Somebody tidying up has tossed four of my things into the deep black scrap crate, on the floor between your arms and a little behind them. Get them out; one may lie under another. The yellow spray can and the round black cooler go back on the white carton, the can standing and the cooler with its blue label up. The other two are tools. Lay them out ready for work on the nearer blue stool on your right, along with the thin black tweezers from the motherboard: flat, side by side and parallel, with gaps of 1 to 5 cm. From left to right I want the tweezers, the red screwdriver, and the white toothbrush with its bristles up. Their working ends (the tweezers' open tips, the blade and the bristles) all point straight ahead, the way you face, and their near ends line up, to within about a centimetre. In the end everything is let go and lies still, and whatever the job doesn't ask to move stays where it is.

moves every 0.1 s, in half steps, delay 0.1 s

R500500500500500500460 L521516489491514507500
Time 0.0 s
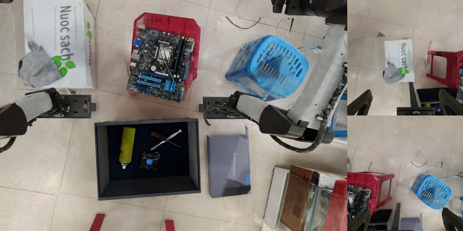C596 R591643321502588547600497500093 L413646323500589546600501497093

R500500500500500500460 L543532476484528514500
R500500500500500500460 L570554459473548524500
R500500500500500500474 L580564444465560530500
R500500500500500500484 L578564432466568534500
L572562429468572534500
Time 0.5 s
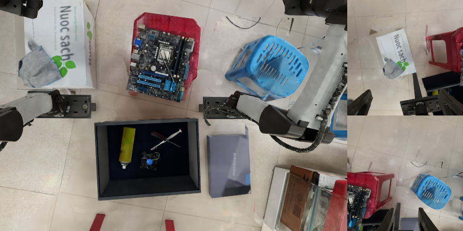C596 R591643321502588547600497500030 L427655318503595532595507470093

R477512495492498501500 L565560425470574534500
R456526487486496504500 L562558428472576532500
R422546475474490505500 L559556426473578529500
R407562463465490506500 L559556424475578527500
R393568453460490503500 L557556420475580527500
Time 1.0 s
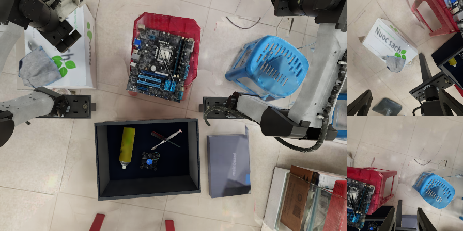C596 R580648319497592540600499509029 L447669302496599511560511421093

R391574449458492501500 L554556419473580526500
R392576445457494497500 L548556415473580526500
R396574442459494495500 L546556414471580526500
R400572438465496492500 L543552406471580526500
R399572436469496492500 L540550402469580524500
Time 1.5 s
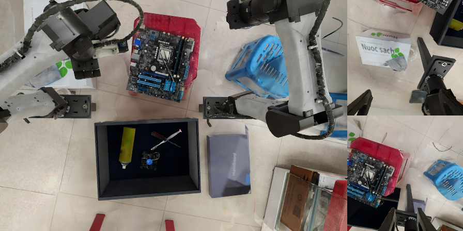C596 R557661311493598518598503522029 L459680286486599501513503401093

R401572436473496491500 L535552395469578524500
R402570440479496491500 L532552387466578522500
R402572442485498492500 L531560379464578523500
R402574442487498494500 L529566374464576523500
R404580441493500495500 L526582370466574522500
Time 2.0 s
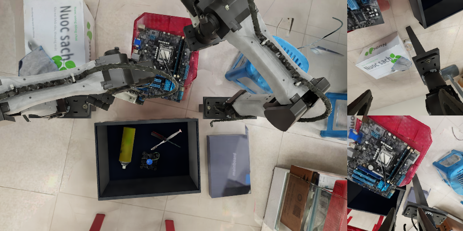C596 R535676298499600501594501533029 L468691264469595496459483411093

R404584443496500497500 L524594370470570522500
R424594457 L521610378476564517500
R444598473500504500500 L520620385479558513500
R470594490500508500500 L517628395483552506500
R482584500502506502500 L516634399486548502500
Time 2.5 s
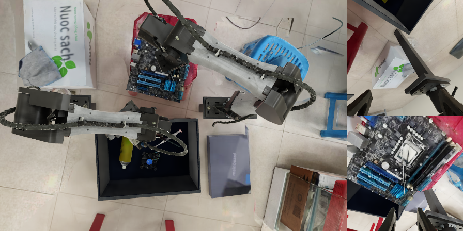C596 R520694287502600498593499537029 L472712239455589503426464443093

R488552503 L512640404487544496500
R490526503 L511642406489542491500
R492506503 L507646408488542487500
R500504498 L507648408490540485500
R505504495 L505650411490540481500
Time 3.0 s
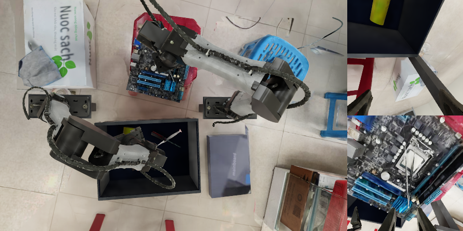C596 R517702288499600500594501535029 L473743219460591514410465473093

R507504493 L507650412489540477500
R507504493 L511650412488540471500
R507504495 L512650414488540469500
R507504495 L506654419488538469500
R508502497 L501656425488536469500
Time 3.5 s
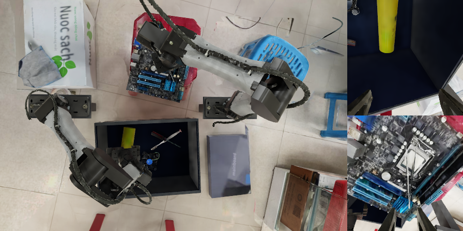C596 R517702288499600500594501535029 L470770204475595518403475498093

R506500497 L503652445491524475500
R504500500 L508648465494516483500
L512624482495506489500
L514602496497502492500
L506560503
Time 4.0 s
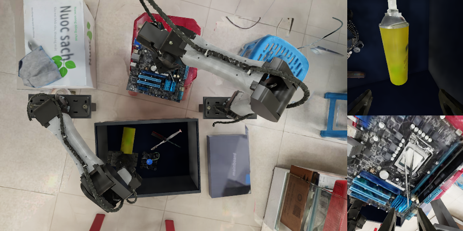C596 R518702288501600499594500535029 L469800194489598515402487514093

L503530506
L499510508
L497506510
L496506513
L496506513
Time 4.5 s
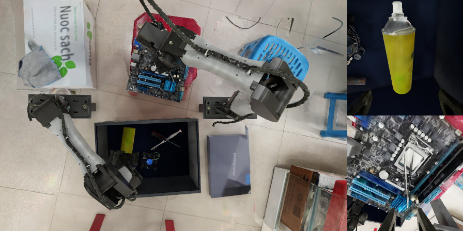C596 R518702288501600499594499535029 L470804193491599513402490514093

L496506513
L494506513504500503500
L492504513504500503500
L493502511
L497500508
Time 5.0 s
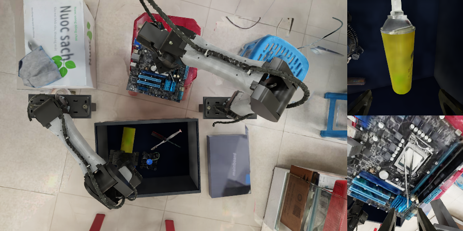C596 R518702288501600499594499535029 L470805194491599514402489514093

L499500504
hold
hold
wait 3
R506522497 L508534487
R509544493500502500500 L515568474
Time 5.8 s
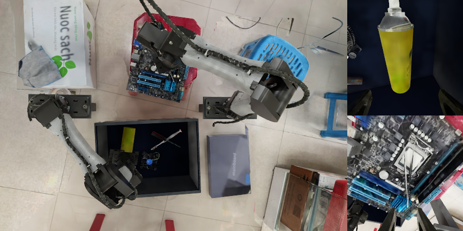C596 R518703288501600499594499535029 L470806195490598515402488514093

R511558493 L513586478
R500556500 L501582494
R489548505503502508500 L491564509
R485542510505502507500 L491554509
R483534510505502507500 L493542507
